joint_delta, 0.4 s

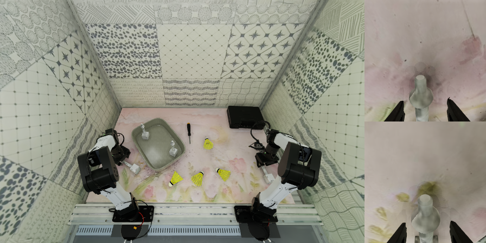R joints -22 101 63 -59 5 -32, 246 -423 26, -16 -4 -99, 17 -99 1, 50. L joints 23 97 61 -52 1 -38, 272 418 29, 2 -1 -100, 87 -49 2, 49. Camera -108 56 863, 64 1 -77, 0 -100 -1

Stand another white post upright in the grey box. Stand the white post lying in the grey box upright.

R500500500500500500501 L503515500479519502501
